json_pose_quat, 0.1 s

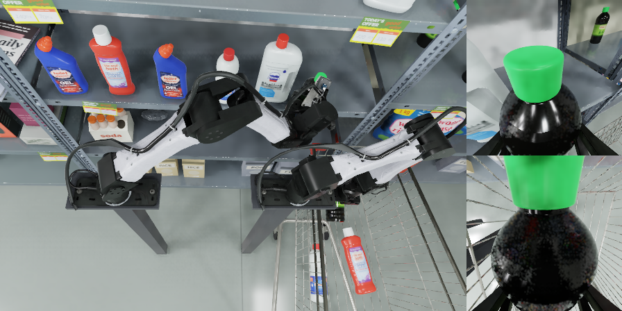R 78 -471 -605, 5 2 -100, -5 -100 -2, 67. L 295 -298 -271, 89 -34 -30, -38 -92 -9, 67. Camera -253 10 476, 42 -9 -90, -2 -100 9
{"right": {"position": [0.078, -0.471, -0.605], "rotation": [0.010, -0.999, 0.025, -0.026], "gripper": 0.067}, "left": {"position": [0.295, -0.298, -0.271], "rotation": [0.078, 0.784, -0.181, 0.588], "gripper": 0.067}}

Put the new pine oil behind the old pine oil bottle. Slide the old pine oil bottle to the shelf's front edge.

{"right": {"position": [0.123, -0.475, -0.525], "rotation": [-0.014, -0.990, 0.046, -0.129], "gripper": 0.027}, "left": {"position": [0.277, -0.258, -0.192], "rotation": [0.141, 0.758, -0.173, 0.613], "gripper": 0.026}}
